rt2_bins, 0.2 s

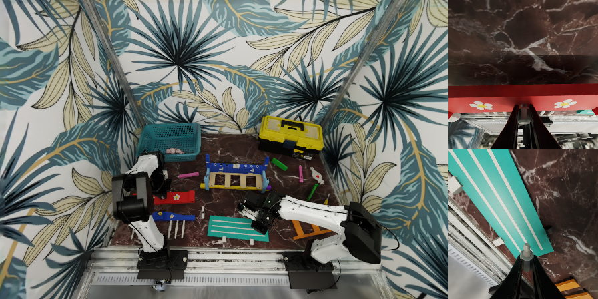R 128 -103 65, 1 4 -100, 86 -52 -1, 17. L 259 350 63, -25 -2 -97, 7 -100 0, 17. Camera -114 68 893, 63 -1 -78, 0 -100 2

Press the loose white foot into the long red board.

0 136 149 141 145 128 121 255 122 122 143 127 116 144 255
